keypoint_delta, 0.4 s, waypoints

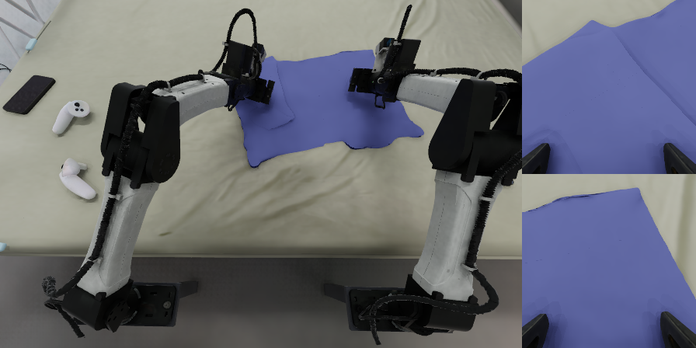R 361 507 582, 8 62 78, 99 0 -10, 94. L -9 509 557, 33 63 70, 91 -1 -42, 94. Camera 531, 0 91 42, 100 0 0

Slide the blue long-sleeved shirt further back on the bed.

R499459497501498502501498503 L493464500502494503503492505
